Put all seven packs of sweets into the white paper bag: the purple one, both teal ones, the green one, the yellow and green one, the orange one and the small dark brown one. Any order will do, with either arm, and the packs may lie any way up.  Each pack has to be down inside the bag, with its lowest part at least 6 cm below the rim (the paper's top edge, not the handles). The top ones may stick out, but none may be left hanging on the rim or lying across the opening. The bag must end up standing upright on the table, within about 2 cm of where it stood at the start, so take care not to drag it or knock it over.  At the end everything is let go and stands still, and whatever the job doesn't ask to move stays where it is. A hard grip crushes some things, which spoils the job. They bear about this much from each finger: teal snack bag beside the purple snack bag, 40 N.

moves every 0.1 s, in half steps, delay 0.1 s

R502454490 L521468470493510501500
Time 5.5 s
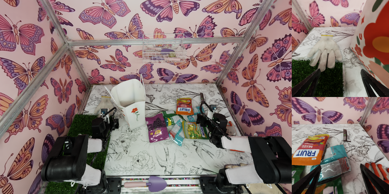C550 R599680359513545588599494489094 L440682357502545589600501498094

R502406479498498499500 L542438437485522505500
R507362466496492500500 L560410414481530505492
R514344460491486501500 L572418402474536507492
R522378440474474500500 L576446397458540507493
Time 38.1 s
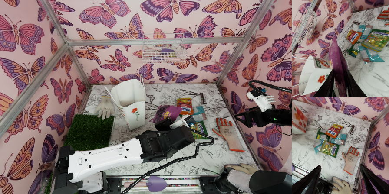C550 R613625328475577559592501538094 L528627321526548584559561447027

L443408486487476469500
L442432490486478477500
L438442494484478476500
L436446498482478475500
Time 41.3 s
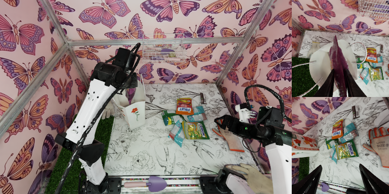C550 R595644324472573563586548484090 L480612366505578563599490503026

R491532512497544525500 L512554518496494488500
R497526512497536518500 L510536513498496488500
R496526511496540520495 L510540513496496490500
R494526515498544521495 L510544513496496490500
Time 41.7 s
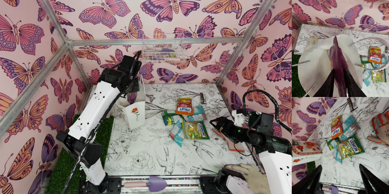C550 R591649323472572563576557469089 L481622367504581559599490508026

R485540511496548526500 L510564513493496491500
R487542512497552529500 L507572509490496492500
R490542515499556530500 L507564509491496490500
R491542518499558530500 L506556511493496491500
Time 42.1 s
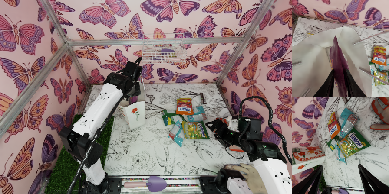C550 R585656321473573563562563454085 L481633368502584554599490511026

R490546520498560532494 L504558510493496491500
R491546522500562532494 L503566510490498492500
R493556523503560531490 L501570509490498492500
R495562524503560529493 L501570509490498492500
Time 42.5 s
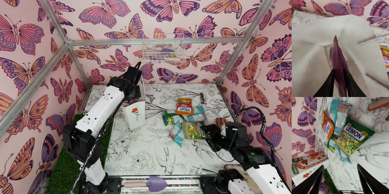C550 R579666319474573564541568439078 L481641369502586552598489515026

R502544527506550522500 L503556508490498492500
R509542532511538515500 L503554508490500494500
R514542534516528509500 L503556508490500494500
R515550527514520503500 L502566505487500495500
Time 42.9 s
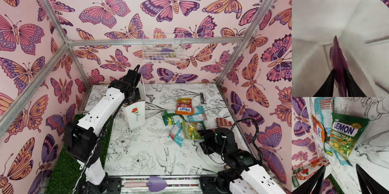C550 R577678319478573565522568431073 L480647370502586550598488517026

R512530524513514501500 L504560501486500497500
R510516530515510500500 L504546501489500496500
R509512532518508499500 L504532500493502495500
R509520525514508497500 L505528498493502495500
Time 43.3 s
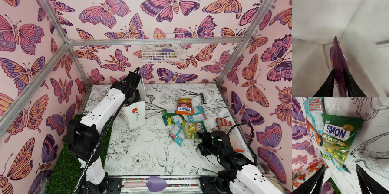C550 R577686320479572566518569430073 L480651371502587548598488518026

R511518522512508496500 L503528497491502496500
R510506523514508497500 L503524497493502497500
R510502523514508497500 L503524497493502497525
R511504522512508496500 L503522497493502497525
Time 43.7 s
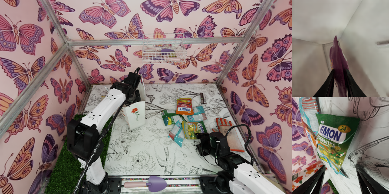C550 R577690321479572566518570430073 L480652371502587549598488518036

R510508519510508496500 L502524494491502496515
R510510517510508496500 L501524492491502496500
R510506517512508498500 L501526492491502496500
R512504513510508497500 L501526492491502496500
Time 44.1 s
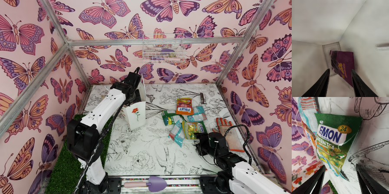C550 R577691322479570568518571432073 L480652372502587549598487518050

R513506510506508496500 L501526492490502498500
R515506506504506495500 L500526489488502497500
R516506504504506495500 L500526489488502497500
R514506501502506494500 L500526489488502497500
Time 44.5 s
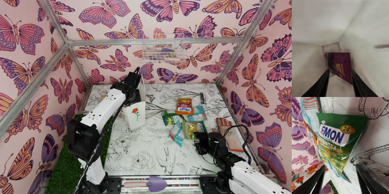C550 R577691323479569569517572433073 L480651372502587550598487518050

R513506501502506494500 L500526489488502497500
R513506501502506494500 L500526489488502497500
R514506501502506494500 L500526489490502498500
R516506502502506494500 L500526489489502500500
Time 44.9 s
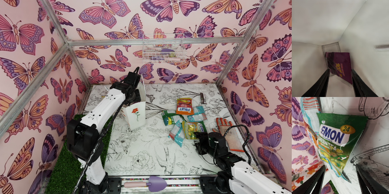C550 R577691323479569569517572433073 L480652372504587549597486518050

R514508501502506494500 L499524491491502501500
R514506501502506494500 L499520493493500501500
R513506501502506494500 L499518493493500501500
R514506501502506494500 L499518493495500502500
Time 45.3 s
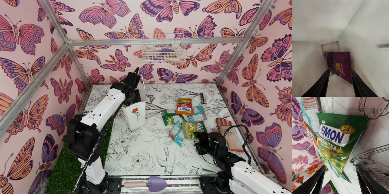C550 R577691323479569569517572433073 L480653371504588548597486518050

R516506502502506494500 L499518493495500502500
R514506501502506494500 L499518493495500502500
R514506501502506494500 L499516493495500502500
R513506501502506494500 L498516495
R514506501502506494500 L500512496
R516506502502506494500 L500512496
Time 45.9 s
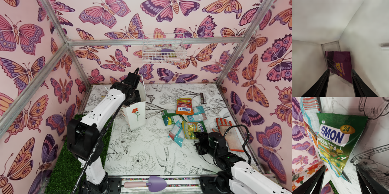C550 R577691323479569569517572433073 L480653371504588547597486518050

R514508501502506494500 L500512496
R514506501502506494500 L500512496
R513506501502506494500 L500510496
R514506501502506494500 L500510496
R516508502502506494500 L500510496
R514506501502506494500 L500512496
R509498521502506494500 L500512496
R505488536502506494500 L500510496
R507488537502506494500 L500508496
R504488543506506496500 L500508496
R504490543506506496500 L500508496
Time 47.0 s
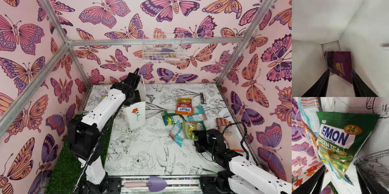C550 R576692326479571567518570431073 L480654371504588547597486518050

R502492544506506496500 L500508496
R502486544509506495500 L500508496
R505488536509506495500 L500508496
R510492530509506495500 L500508496
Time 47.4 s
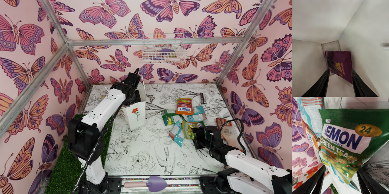C550 R574692331479572567517570431072 L480654371504588547597486518050

R511492532509506495500 L500508496
R510492534507506494500 L499506497
R508492529507506494500 L501506498
R509492525507506494495 L501506498
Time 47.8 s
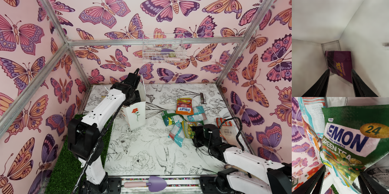C550 R574692333479571567517570431072 L480654371504588546597486518050

R510492523507506494495 L501504498
R512490524507506494491 L501504498
R513488522509506495491 L501504498
R513486522509506495491 L501504498
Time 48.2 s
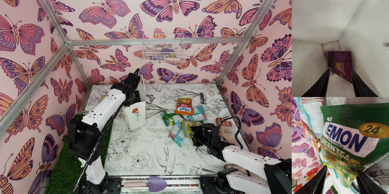C550 R573693334479572566518569430061 L480654371504589546597486518050

R511484522510506496491
R511484522510506496491 L499504497
R510482523510506496491
R510482523510506496491
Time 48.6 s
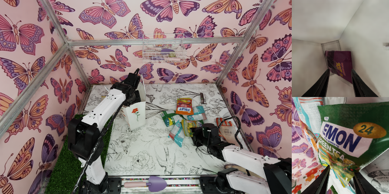C550 R573693334479573566518569430048 L480654371504589546597486518050

R510482523510506496491 L501504498
R510482523510506496491 L501504498
R510482523510506496491
R510484519510504496491
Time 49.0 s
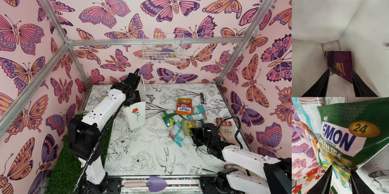C550 R574692334480572566517569430037 L480654371504589546597486518050

R509488514508504497491
R507492509505502498491
R506496507503502497491
R505496504503502497491
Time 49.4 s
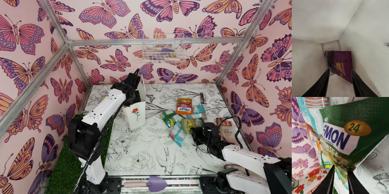C550 R574691336481570569517571432026 L480655371504589546597487518050

R505498504501500496491
R504500501501500498491
R504500501501500498491
R504502500499500497491
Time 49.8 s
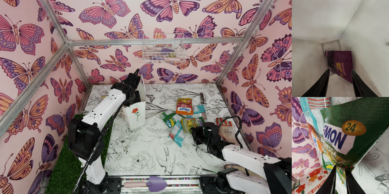C550 R574690337481569570516572433019 L480655371504589546597487518050

R503504497499500497491
R503504497497500497495
R503506497497500497495
R505506498497500497495
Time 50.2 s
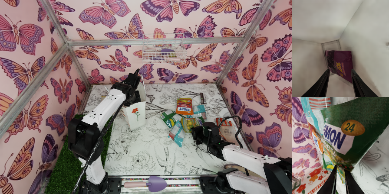C550 R574690337481569570516572433018 L480655371504589546597487518050

R506506496497500497506
R504506495
R504506495
R504506495
R504506495
R504506495
R504506495
R504506495
R504506495
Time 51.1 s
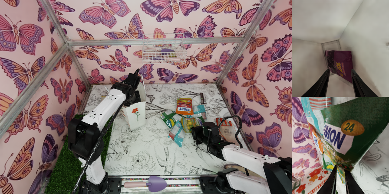C550 R574690337482569570517572433018 L480655371504589546597487518050

R504506495
R503504497
R501504496
R501504496
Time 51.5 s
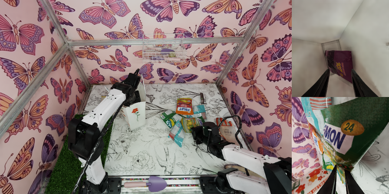C550 R574690337482569570518572433018 L480655371504589546597487518050

R501504496
R501504496
R501504496
R501504496
R501504496
R500504496
R500504496
R499504497
R499502497
R499502497
R499502497
R499484497 L504476501499500497500
R499466497 L507454503
